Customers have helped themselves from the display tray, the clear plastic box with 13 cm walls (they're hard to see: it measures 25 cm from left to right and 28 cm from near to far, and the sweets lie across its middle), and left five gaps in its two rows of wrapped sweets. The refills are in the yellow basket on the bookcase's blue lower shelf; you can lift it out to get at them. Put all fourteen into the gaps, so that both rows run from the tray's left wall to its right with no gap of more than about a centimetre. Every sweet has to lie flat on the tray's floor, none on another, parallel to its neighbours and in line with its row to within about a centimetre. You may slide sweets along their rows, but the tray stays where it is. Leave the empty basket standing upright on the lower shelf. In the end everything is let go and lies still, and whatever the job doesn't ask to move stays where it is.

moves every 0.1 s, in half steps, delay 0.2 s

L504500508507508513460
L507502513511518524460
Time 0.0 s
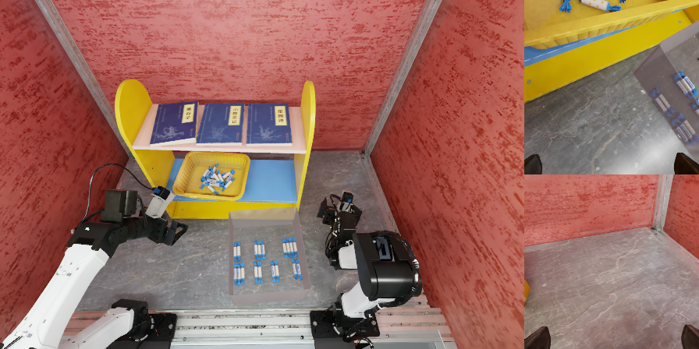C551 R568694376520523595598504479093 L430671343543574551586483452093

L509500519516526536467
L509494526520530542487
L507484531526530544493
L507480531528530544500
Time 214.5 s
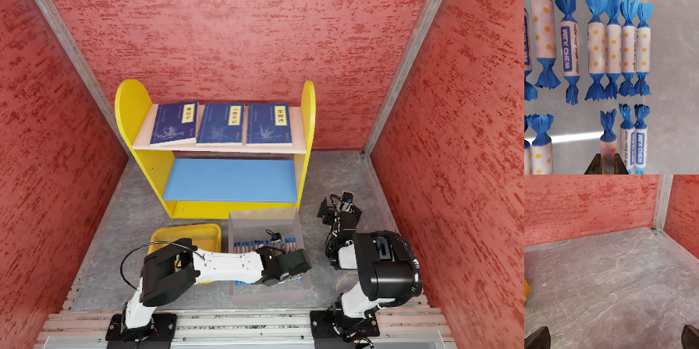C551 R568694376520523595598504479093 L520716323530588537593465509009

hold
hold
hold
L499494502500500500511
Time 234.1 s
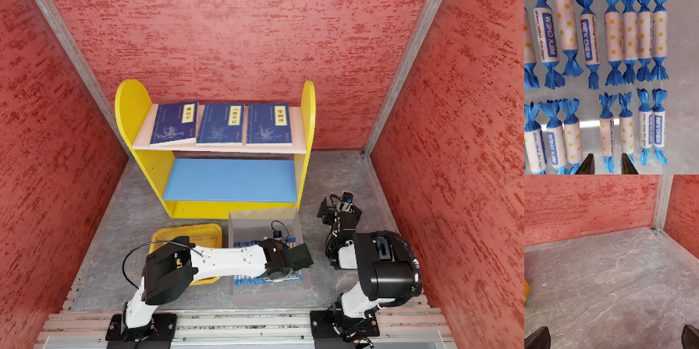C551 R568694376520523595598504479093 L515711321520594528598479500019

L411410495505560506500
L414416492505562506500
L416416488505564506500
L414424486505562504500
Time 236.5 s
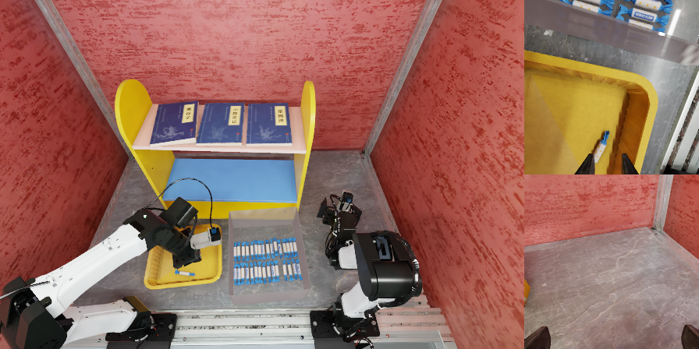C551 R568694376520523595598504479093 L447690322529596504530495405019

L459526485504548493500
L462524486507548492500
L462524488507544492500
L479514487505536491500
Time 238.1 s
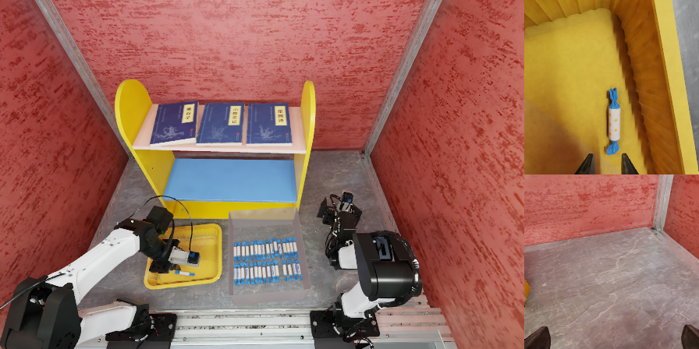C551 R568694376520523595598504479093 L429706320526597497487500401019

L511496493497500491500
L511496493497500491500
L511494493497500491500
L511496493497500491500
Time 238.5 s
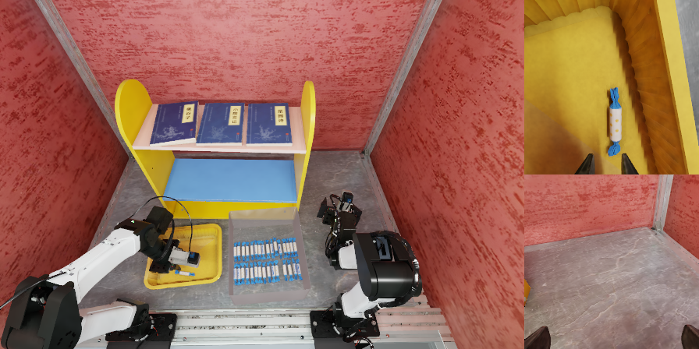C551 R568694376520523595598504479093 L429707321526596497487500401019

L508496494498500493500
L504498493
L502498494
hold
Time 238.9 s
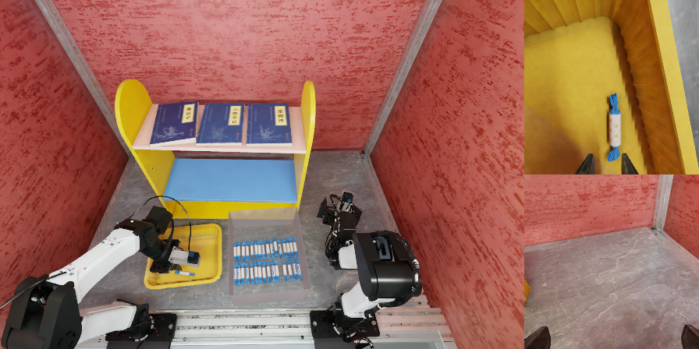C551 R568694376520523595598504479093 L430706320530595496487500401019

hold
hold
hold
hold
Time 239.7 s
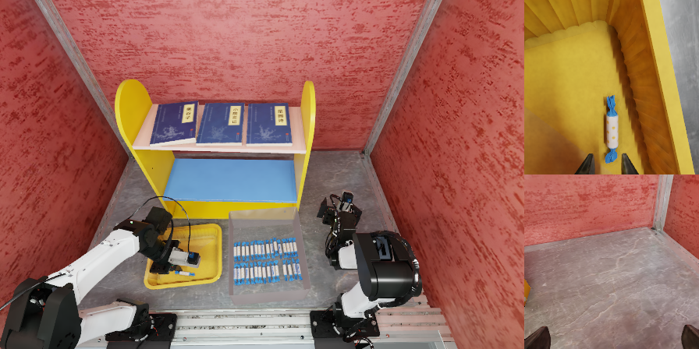C551 R568694376520523595598504479093 L430706319530595495487499401019

L500532506
L503526516506502500500
L503524518506502500500
L502528513
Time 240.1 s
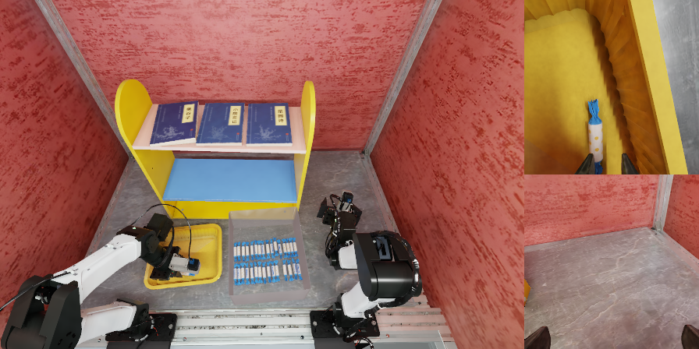C551 R568694376520523595598504479093 L430712316530595493487497401019

L503522511
L502520513
L502520515
L503522511
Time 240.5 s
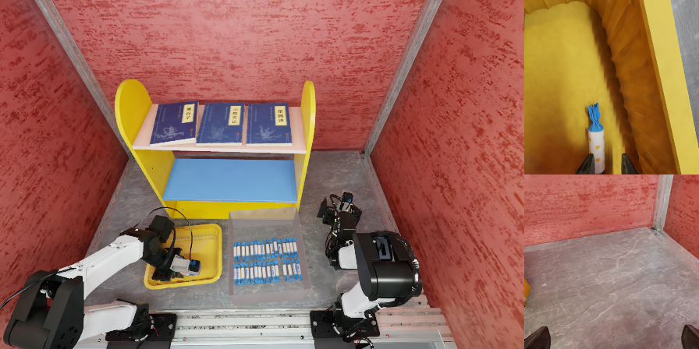C551 R568694376520523595598504479093 L430715317530595494486498401019

L501524511
L501522511
L500520506
L500512508
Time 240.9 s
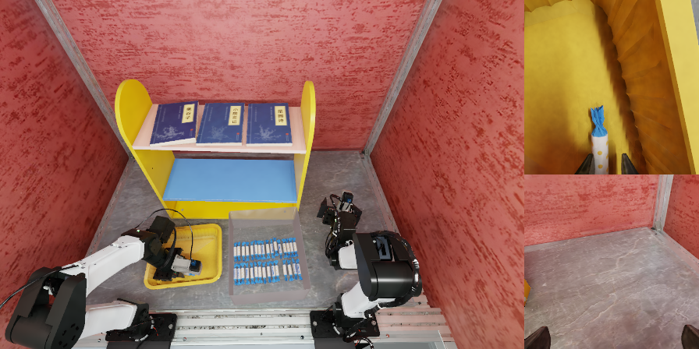C551 R568694376520523595598504479093 L430717317530595495486499401019

L501504511
L501504511
L501504509
L500504508
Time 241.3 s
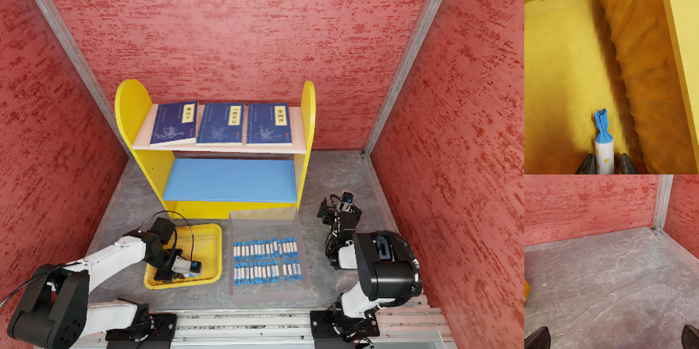C551 R568694376520523595598504479093 L430718317530595494486498401019

L500502506
L501502504
L501502504
L501502504
L499502504
L499502504
L499502504
L499502504
L501502504
L499502504
L501502504502500501488
L499502504502500501488
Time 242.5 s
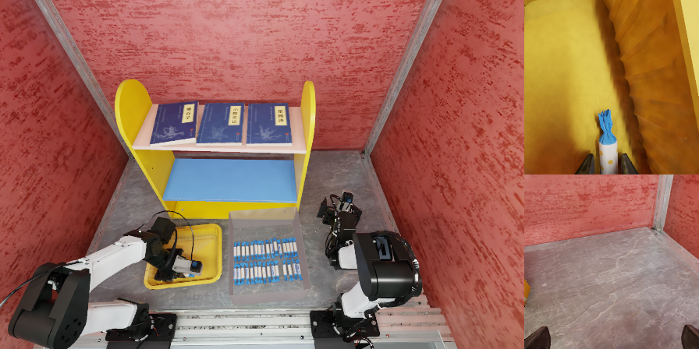C551 R568694376520523595598504479093 L430719318530595495486499401019

L501502504502500501494
L500502506
L500502506
L500502506
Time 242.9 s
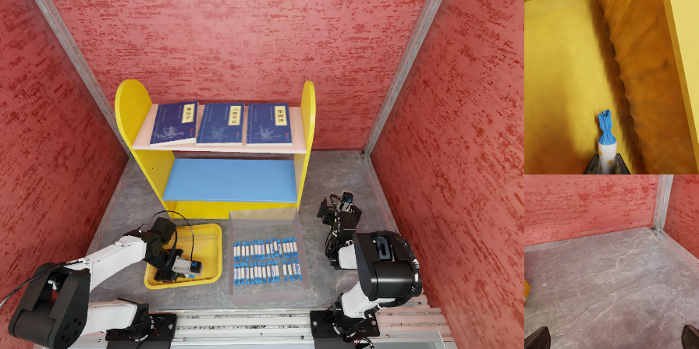C551 R568694376520523595598504479093 L430719317530595493486498401011

L500500508
L500498508506500502500
L500482513520500498500
L502464515535500494500
L501452511529484494500
L501448503514468496500
L502456494496456499500
L504458489488448498500
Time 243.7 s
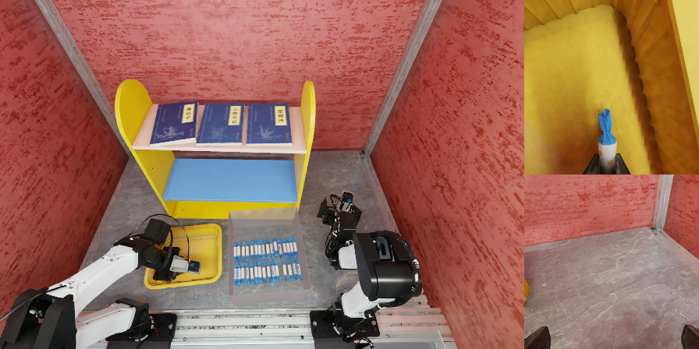C551 R568694376520523595598504479093 L430714321534594510489515402011

L508450494488444498500
L511444499490440497500
L511444499490440499500
L509446497490438499500
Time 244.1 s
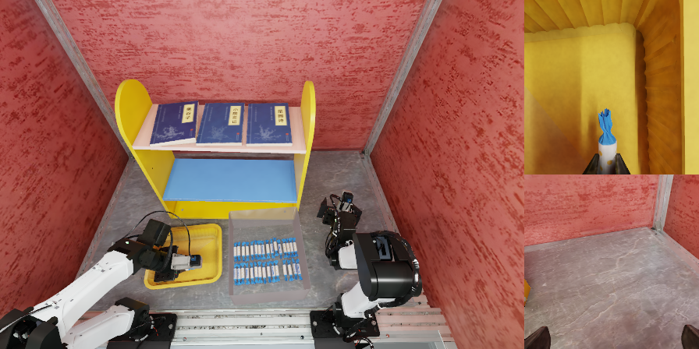C551 R568694376520523595598504479093 L432708320532594514509512401011

L509448497490436499500
L509448499492436498500
L507446498492436498500
L506444500494434498500
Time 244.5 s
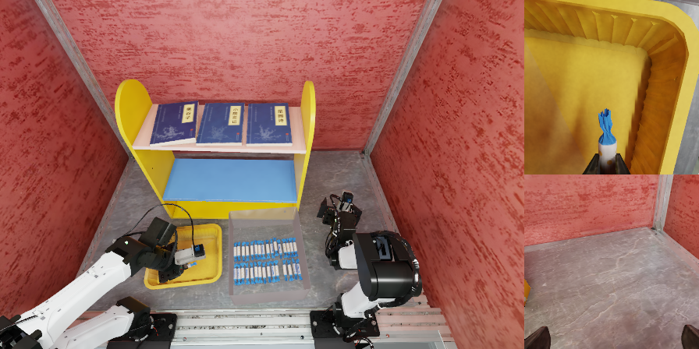C551 R568694376520523595598504479093 L435702319529594517533507406011

L508444502494434498500
L506444502494434498500
L506446502494434498500
L504448499494434498500
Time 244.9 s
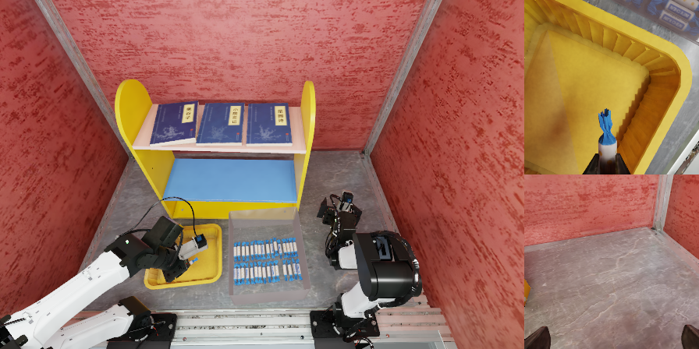C551 R568694376520523595598504479093 L439695319524595521556504417011

L504448499494434498500
L502448501494434498500
L497460501498450499500
L491474501500466500500
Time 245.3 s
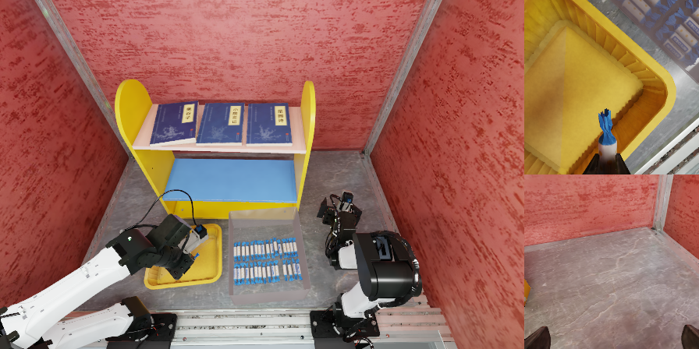C551 R568694376520523595598504479093 L442689319520595523575500434011

L485484500501478503500
L487486500501486503500
L491484501504490501500
L493484502504494499500
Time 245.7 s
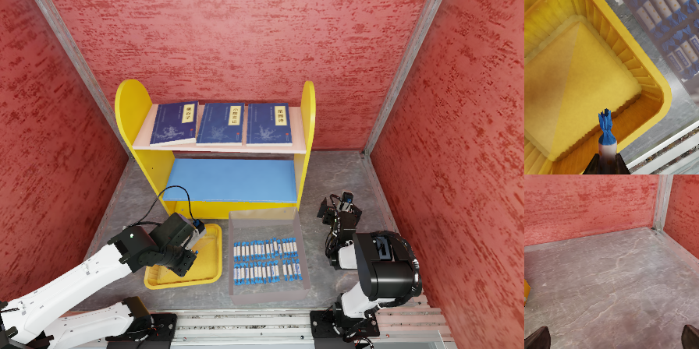C551 R568694376520523595598504479093 L442687319516596524584499446011

L495484503
L496488501
L497492501
L499496502
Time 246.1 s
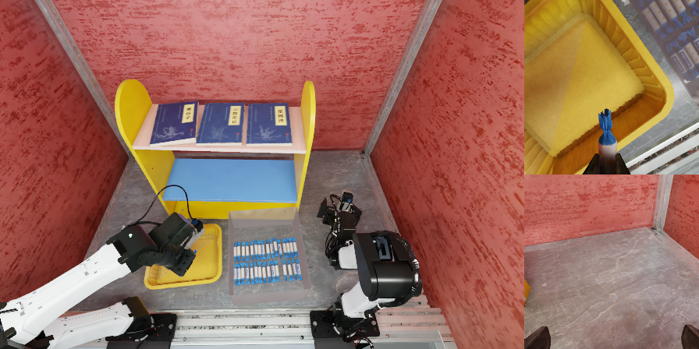C551 R568694376520523595598504479093 L441685319515596525586500449011

hold
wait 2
L529490501500494500500
L558480503500488500500
L580472504500482500500
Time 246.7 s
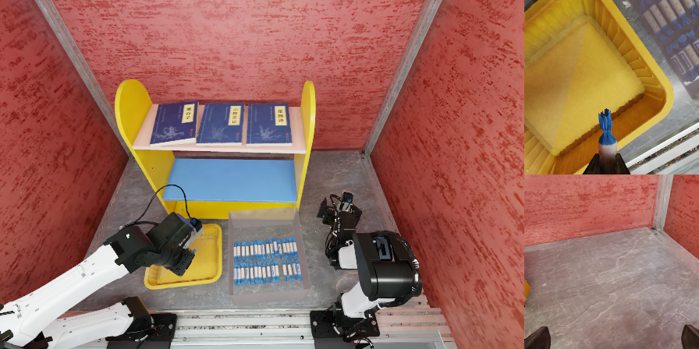C551 R568694376520523595598504479093 L441684319515595526586500450011

L557482505500480500500
L553490506500476500500
L557496505499474502500
L575496507499472502500
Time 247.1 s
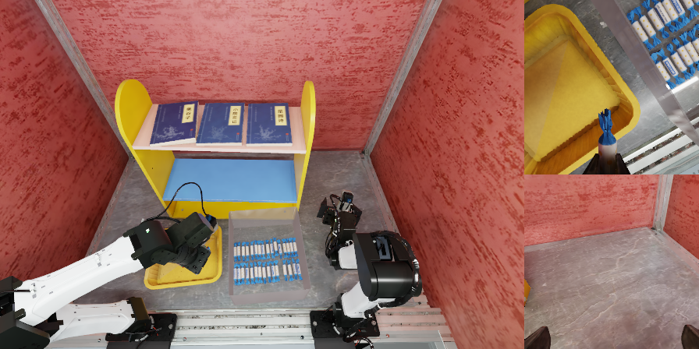C551 R568694376520523595598504479093 L453680319515595527588500452011

L557500505499478502500
L555504507501476503500
L559506506502474501500
L577506507501474503500
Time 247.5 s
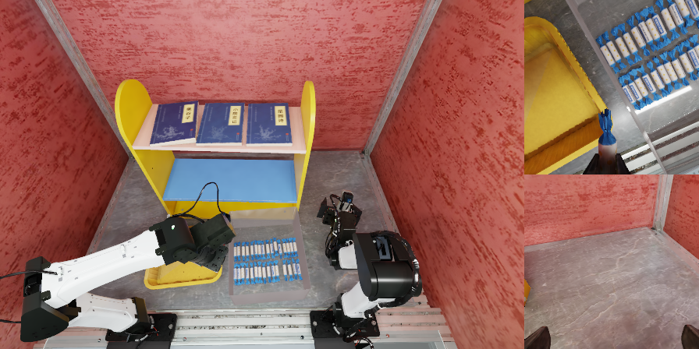C551 R568694376520523595598504479093 L465679319512595528592500460011

L557510505501480503500
L555516507501478503500
L555522505501476503500
L573528506501474503500
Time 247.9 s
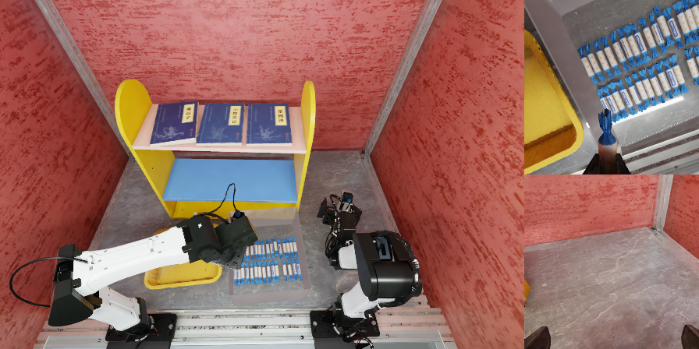C551 R568694376520523595598504479093 L476679320510595529595499469011

L555528505501480504500
L549538505501478504500
L551544505501478503500
L563554505503476503500
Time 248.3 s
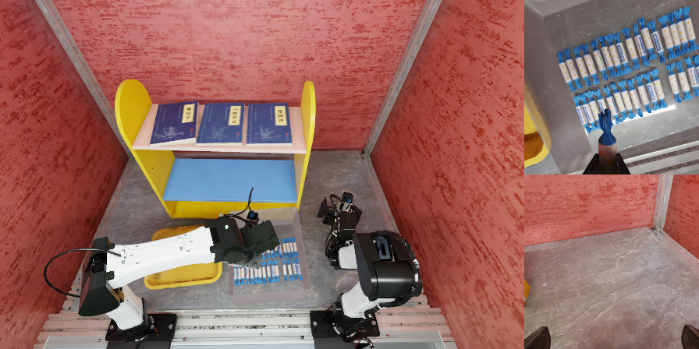C551 R568694376520523595598504479093 L487682321508595530598499478011

L547548504501480504500
L544554505501480504500
L544558507503478503500
L553568506504478501500
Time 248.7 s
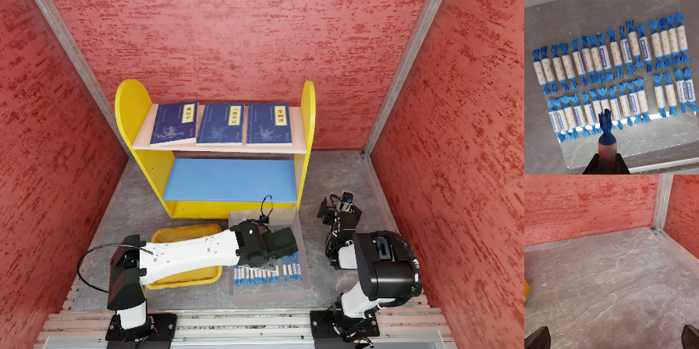C551 R568694376520523595598504479093 L497688321504595531599500487011

L539562502503482503500
L537564501501482503500
L542562505504480501500
L548566507504480501500
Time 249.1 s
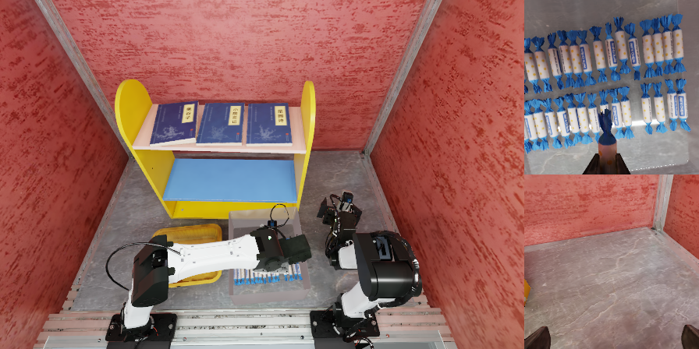C551 R568694376520523595598504479093 L504697321501595531600500496011

L537566503503484505500
L518564502503488505500
L508554502503490505500
L501548503503494505500
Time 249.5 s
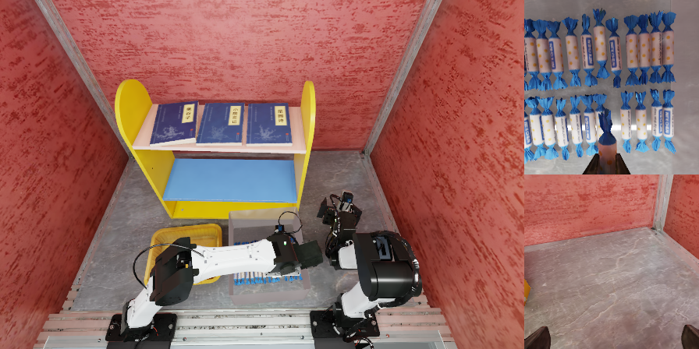C551 R568694376520523595598504479093 L512705322500595532600499504011

L499550502502496507500
L496548499500496506500
L494546498500498506500
L492546498500498508500
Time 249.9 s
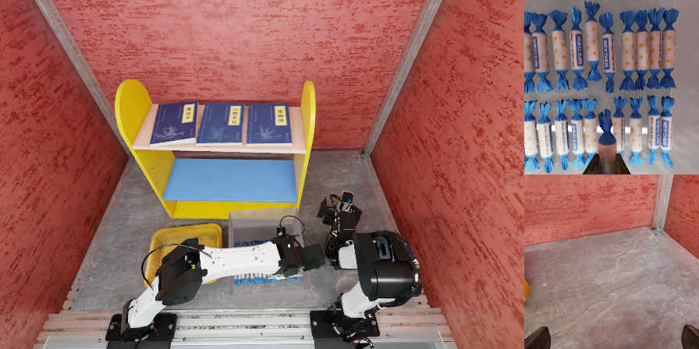C551 R568694376520523595598504479093 L514709322500595533600497507011

L489548496501498509500
L487554496501498511500
L485550495500498513500
L482542497498500512500
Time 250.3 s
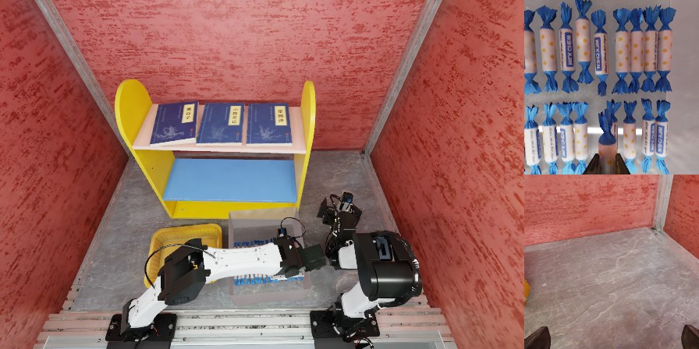C551 R568694376520523595598504479093 L516711323502594533600495508011

L480536496498500512500
L482530497499500510500
L482530497499500510500
L482530497499500510500
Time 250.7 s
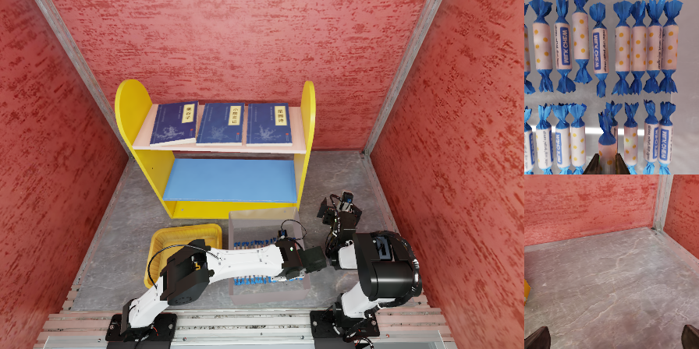C551 R568694376520523595598504479093 L516713323501594533600496509011

L482528497499500510500
L484522497500500508500
L490510499
hold
hold
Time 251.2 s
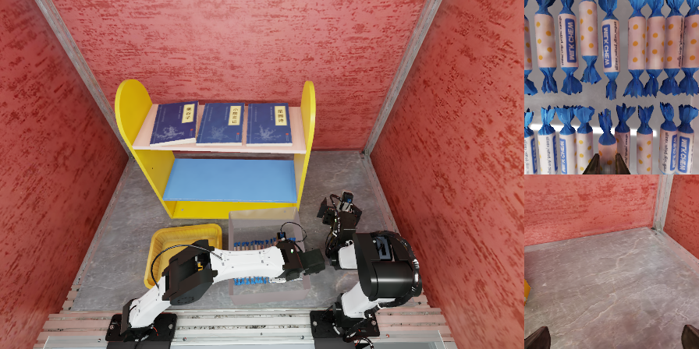C551 R568694376520523595598504479093 L514717322497595532600500509011

hold
hold
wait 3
L496486526502500501510
L492474554503500499510
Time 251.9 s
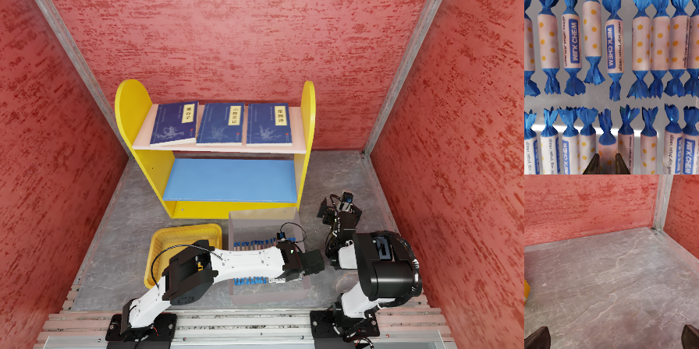C551 R568694376520523595598504479093 L513717322496595533600501509011

L490466566503500499507
L490456581
L493452575504502499500
L495454561504504499500
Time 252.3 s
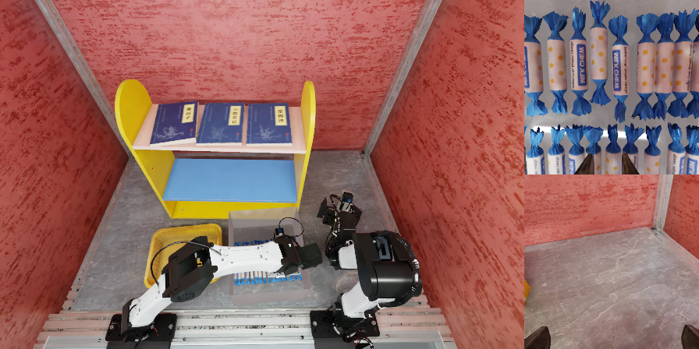C551 R568694376520523595598504479093 L512716328496594533599501510020

L493462548504506501500
L493474536501506503500
L492484531
L495490530
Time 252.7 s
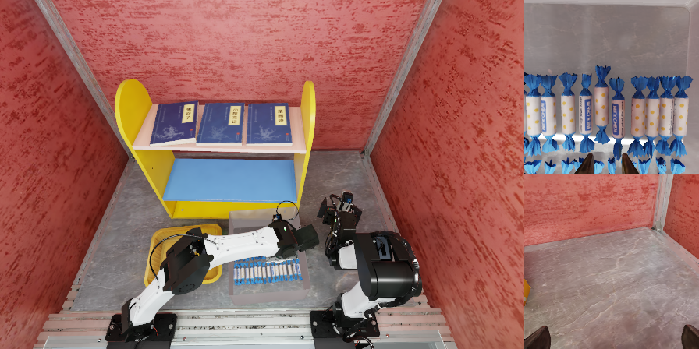C551 R568694376520523595598504479093 L511711337497594535599500511020

L497498529
L500500527
L502502526
L504506526
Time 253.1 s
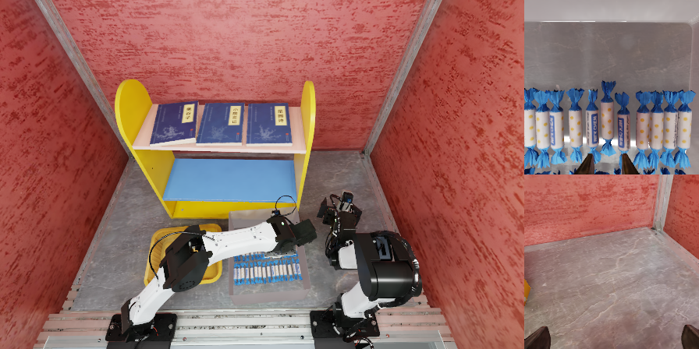C551 R568694376520523595598504479093 L510710340496594535600501510020

L506506527
L507504523
L509500519
L510498514
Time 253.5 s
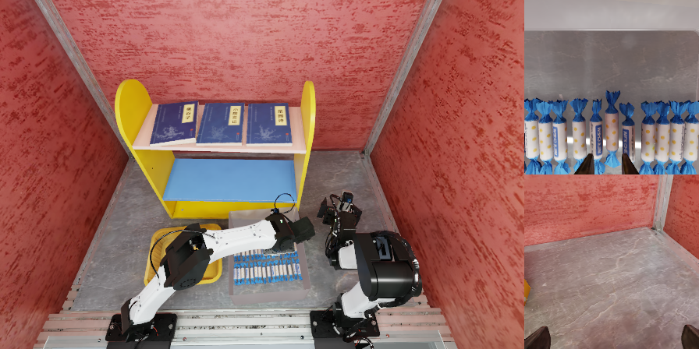C551 R568694376520523595598504479093 L509712342495594535600502510020

L511498512
L509498511
L509498511
L506498508
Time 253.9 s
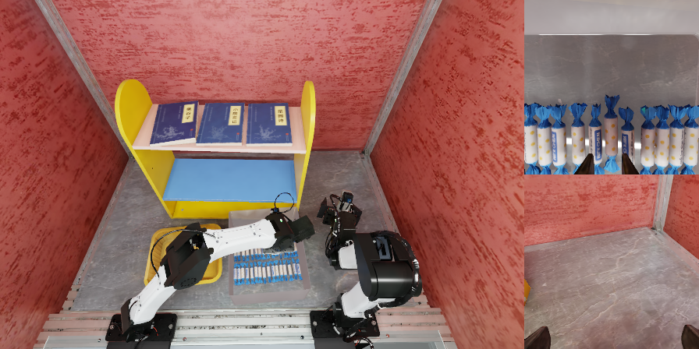C551 R568694376520523595598504479093 L509712343495594535600502509020

L503498503
hold
hold
hold
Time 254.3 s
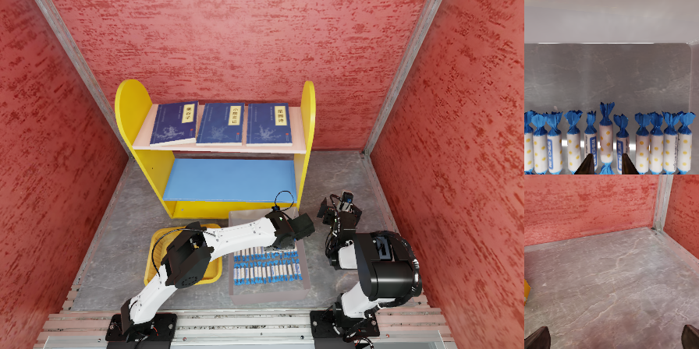C551 R568694376520523595598504479093 L510711345496593535600500509020

L499514497500500500493
L499522497500500500493
L497532497500500500495
L493530496
L491530495
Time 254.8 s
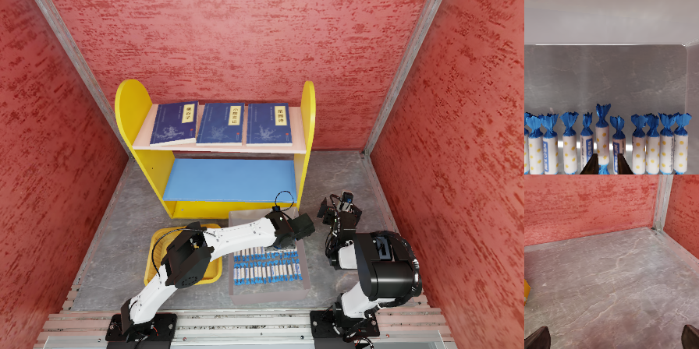C551 R568694376520523595598504479093 L510712345498593536600499509014

L493526496
L491530495
L490530497
L490532497
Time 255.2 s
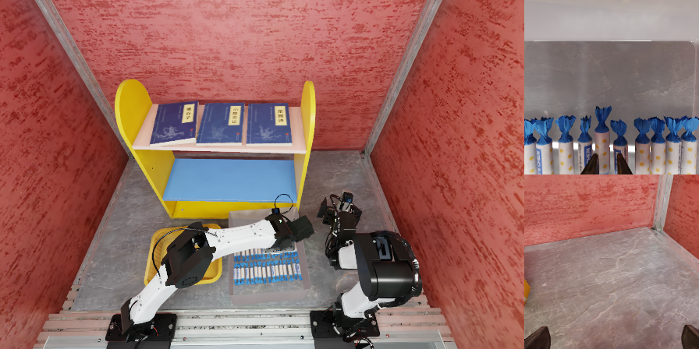C551 R568694376520523595598504479093 L510715345498593536600499509013

L490528497
L489522496
L489516496
L487516496
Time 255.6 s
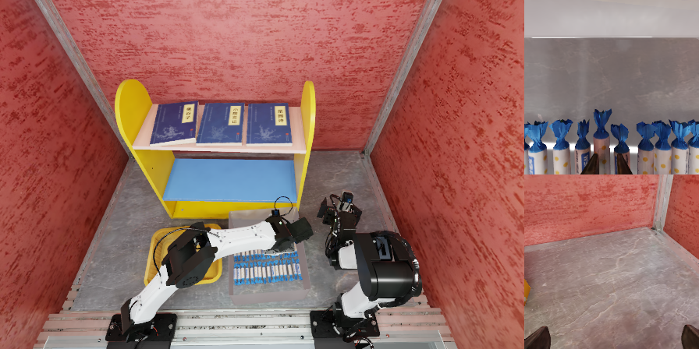C551 R568694376520523595598504479093 L510717345498593536600499509013

L487516496
L487516494
L487516494
L487516494
L487516494
L487514494496500505500
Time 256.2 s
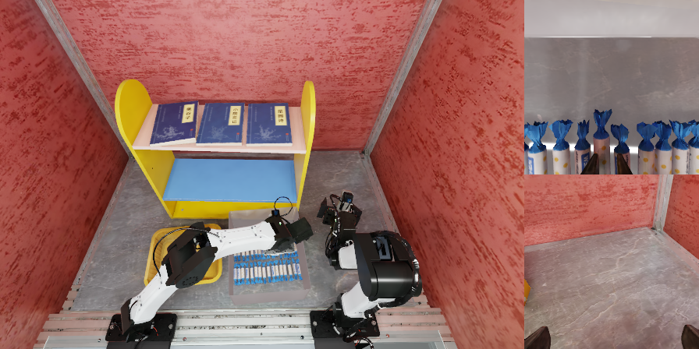C551 R568694376520523595598504479093 L510717345498593536600498508013

L487514494496500505500
L487514494496500505500
L489514496
L489514496
L489514496
L491514495
L490514497
L496502499499500502500
L504492501501500498500
L504480501502500494500
L504470501502500492500
L496472499500500500500
L489474496496500505500
L492478498
L494486498
L500494500
L501500498
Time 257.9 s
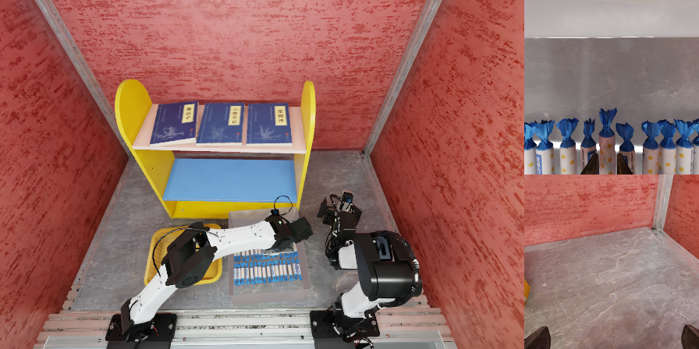C551 R568694376520523595598504479093 L509717345497593536600500508013

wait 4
L501506498
L498512499
L498518499
L498518499
L500512500
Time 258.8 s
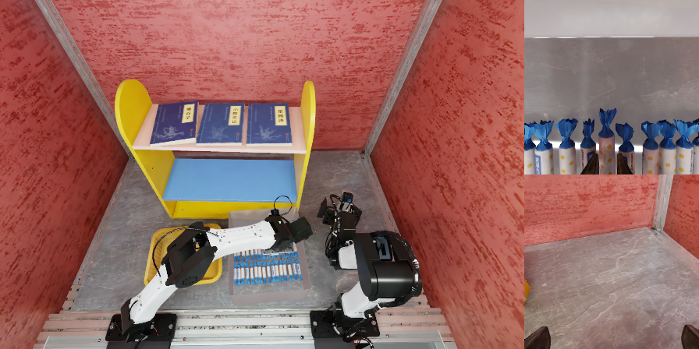C551 R568694376520523595598504479093 L509717345497593535600500508013

L500506500
hold
hold
hold
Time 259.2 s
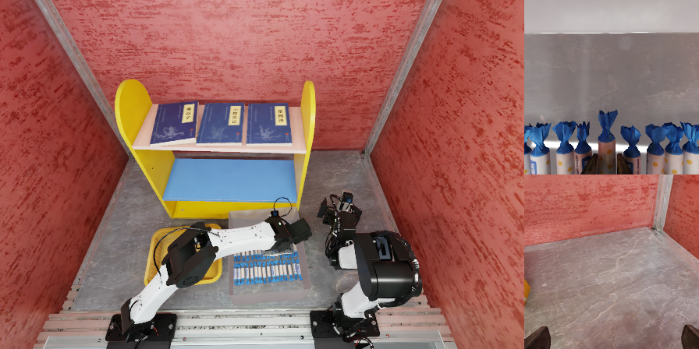C551 R568694376520523595598504479093 L509719345497593535600500508013

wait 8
L500500494
L502500488
L503500482
L505496485
L505494489
L505494489
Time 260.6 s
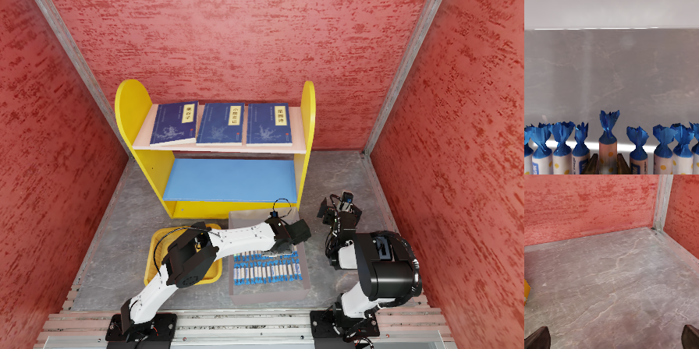C551 R568694376520523595598504479093 L508720344496594535600501508013

L505494489
L505494489
L505494489
L504494489
L502494492
L502496494
L502496494
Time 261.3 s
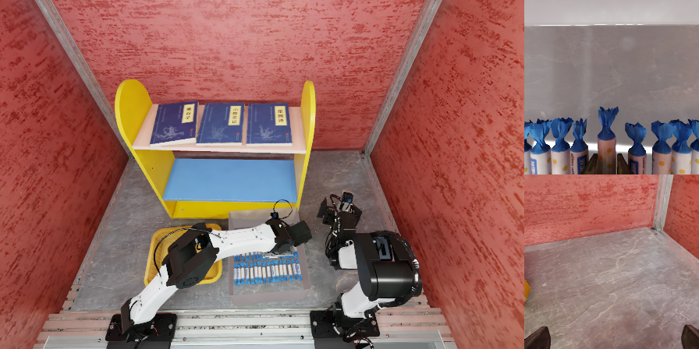C551 R568694376520523595598504479093 L508720344496593536600501509013

L502496494
L502496494
L501496496
L501496498
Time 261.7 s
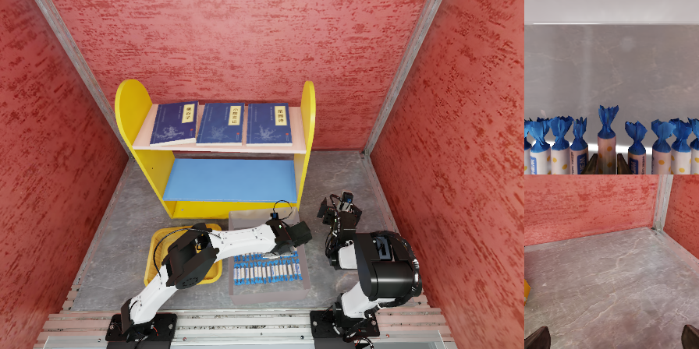C551 R568694376520523595598504479093 L509720343496593536600501509013

L500496500
L500496500
L499496502
L499496502
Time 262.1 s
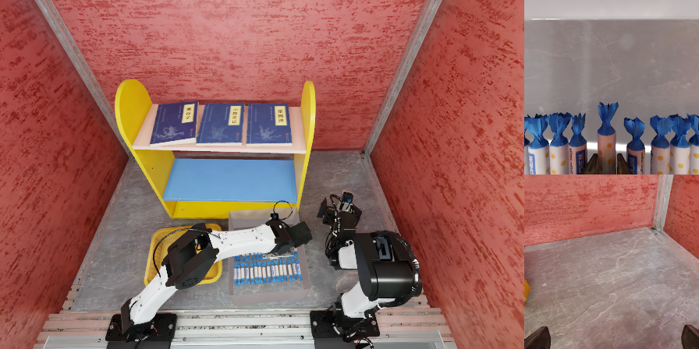C551 R568694376520523595598504479093 L509720343497594535600500509013

L499496502
L499496502
L499496504502500501495
L499496504502500501495
L499496504
L501496504
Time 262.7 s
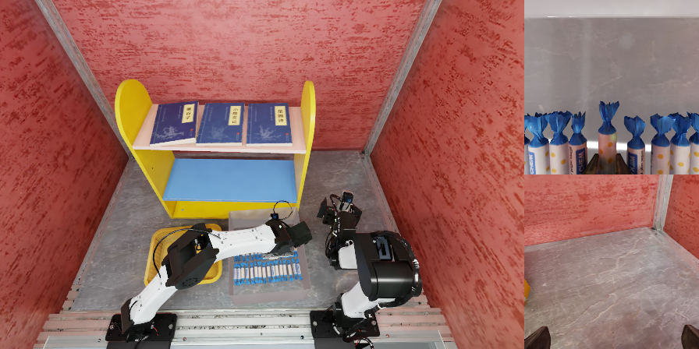C551 R568694376520523595598504479093 L509720342497594535600500509011

L501496504
L501496504
L501496504
L501494498
L502494492
L504494489
L502494492
L501494498
L497494501
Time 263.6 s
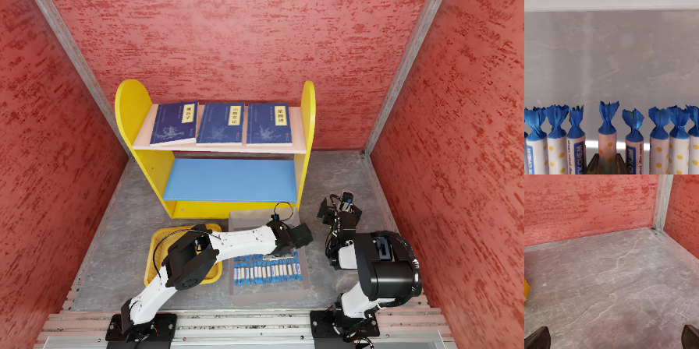C551 R568694376520523595598504479093 L509720341497594535600501508011

L497494503
L497494503
L499494504
L499494504
L499496504
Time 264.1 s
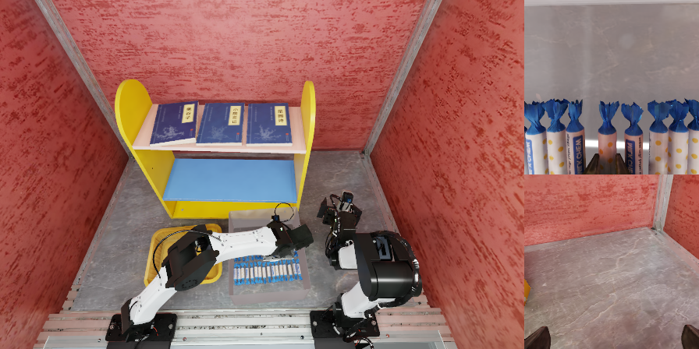C551 R568694376520523595598504479093 L509720340497594535600501508011

L499498504
L499500504
hold
hold
